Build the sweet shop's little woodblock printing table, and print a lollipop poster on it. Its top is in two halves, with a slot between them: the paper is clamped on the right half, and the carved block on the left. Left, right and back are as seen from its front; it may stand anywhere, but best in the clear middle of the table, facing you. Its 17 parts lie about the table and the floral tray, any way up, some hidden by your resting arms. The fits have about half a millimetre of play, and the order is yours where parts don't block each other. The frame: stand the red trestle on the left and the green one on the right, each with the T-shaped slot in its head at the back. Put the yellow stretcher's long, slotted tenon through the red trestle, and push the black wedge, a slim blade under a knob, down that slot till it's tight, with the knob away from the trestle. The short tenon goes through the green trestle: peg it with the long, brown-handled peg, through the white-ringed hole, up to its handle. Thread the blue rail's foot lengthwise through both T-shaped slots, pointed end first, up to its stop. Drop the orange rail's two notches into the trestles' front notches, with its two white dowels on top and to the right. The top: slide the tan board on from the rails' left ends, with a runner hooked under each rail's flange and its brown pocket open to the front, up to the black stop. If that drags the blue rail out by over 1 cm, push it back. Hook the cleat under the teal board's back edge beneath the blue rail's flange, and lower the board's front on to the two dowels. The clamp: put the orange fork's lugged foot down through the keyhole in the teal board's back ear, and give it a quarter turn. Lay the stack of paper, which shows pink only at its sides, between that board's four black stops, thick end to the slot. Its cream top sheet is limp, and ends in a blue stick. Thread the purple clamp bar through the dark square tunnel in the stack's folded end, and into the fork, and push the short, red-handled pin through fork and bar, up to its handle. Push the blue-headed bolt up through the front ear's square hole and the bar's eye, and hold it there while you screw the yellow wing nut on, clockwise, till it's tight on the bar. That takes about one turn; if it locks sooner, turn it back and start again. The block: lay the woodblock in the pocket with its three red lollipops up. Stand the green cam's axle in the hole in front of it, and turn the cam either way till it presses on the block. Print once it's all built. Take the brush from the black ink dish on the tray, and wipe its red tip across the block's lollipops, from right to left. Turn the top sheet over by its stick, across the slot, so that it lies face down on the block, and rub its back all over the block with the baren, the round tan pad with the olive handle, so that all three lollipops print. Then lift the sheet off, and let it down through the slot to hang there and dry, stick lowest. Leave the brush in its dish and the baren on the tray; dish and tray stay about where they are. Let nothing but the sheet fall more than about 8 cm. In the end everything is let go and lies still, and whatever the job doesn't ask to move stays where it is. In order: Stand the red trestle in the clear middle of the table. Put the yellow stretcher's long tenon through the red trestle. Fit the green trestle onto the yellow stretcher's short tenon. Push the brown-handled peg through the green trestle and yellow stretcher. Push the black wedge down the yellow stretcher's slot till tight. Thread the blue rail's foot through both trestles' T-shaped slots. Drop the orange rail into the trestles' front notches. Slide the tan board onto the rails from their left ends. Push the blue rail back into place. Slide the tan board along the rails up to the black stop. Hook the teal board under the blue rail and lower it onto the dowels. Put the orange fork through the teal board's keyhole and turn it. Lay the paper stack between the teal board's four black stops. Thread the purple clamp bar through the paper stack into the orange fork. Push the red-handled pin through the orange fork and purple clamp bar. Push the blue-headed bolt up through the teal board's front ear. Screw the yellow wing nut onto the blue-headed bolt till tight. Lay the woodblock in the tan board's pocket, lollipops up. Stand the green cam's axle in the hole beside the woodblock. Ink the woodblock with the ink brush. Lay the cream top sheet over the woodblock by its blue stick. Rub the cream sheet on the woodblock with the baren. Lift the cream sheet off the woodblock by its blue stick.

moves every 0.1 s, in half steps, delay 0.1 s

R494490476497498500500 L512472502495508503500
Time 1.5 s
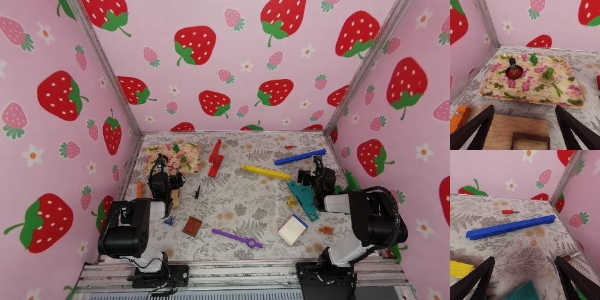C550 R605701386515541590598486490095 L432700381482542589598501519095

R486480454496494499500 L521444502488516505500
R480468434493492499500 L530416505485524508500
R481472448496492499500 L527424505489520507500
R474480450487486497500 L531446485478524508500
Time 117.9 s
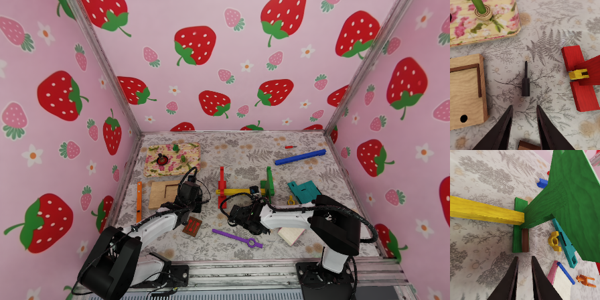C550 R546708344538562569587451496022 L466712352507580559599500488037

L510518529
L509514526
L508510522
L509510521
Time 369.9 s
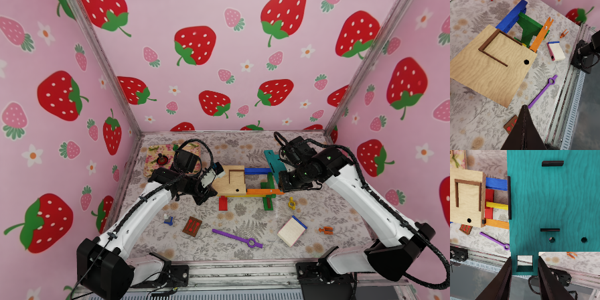C550 R552663341487596524598510514038 L493669341566574515544479413000

R447530507500528482490 L542430559516526459500
R470524511501524483490 L536440541517522464500
R480530512503522484490 L537450547517520467500
R486536507504520483490 L539458553519520469500
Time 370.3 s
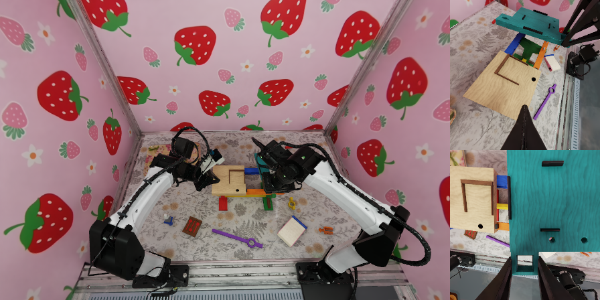C550 R542667341490597522599508507038 L495665350575565513536476410000

R481542505504518483490 L540462570519520469500
R485540506504514483490 L536466557518518473500
R501538511506512484490 L535472542518516476500
R515532513506512484490 L537474531515514479500
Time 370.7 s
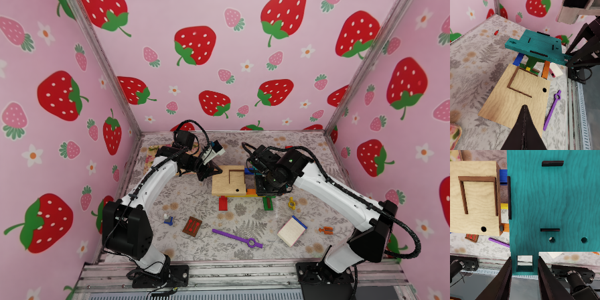C550 R536670340492597522600508503038 L498666361580559511531476408000

R521532512506510484490 L535476530514514480500
R524532509504508483490 L534480528513512482500
R524530509504506483490 L532478521513512485500
R525528508504506483490 L528476516513510485500
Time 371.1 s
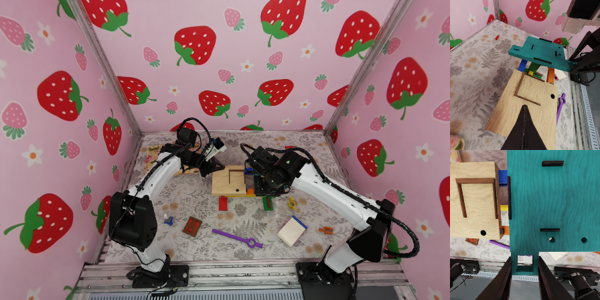C550 R536672340492597522600508502038 L500668366581557511529477407000

R523526507504506483490 L528474513513510485500
R525526508504506483490 L528474510511512483500
R525526508504506483490 L528476510510512485500
R526526506504506483490 L527476512510512485500
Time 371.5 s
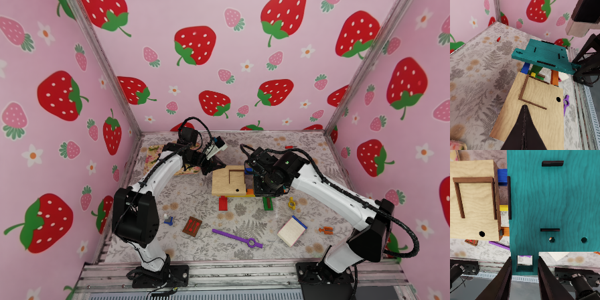C550 R536673341492597522600508502038 L502669369582556511528478406000

R526524506504506483490 L525474505509510486500
R526522506504506483490 L523472501509510486500
R526518506506506484490 L521470497509510486500
R526518506506506484490 L521470497509510486500
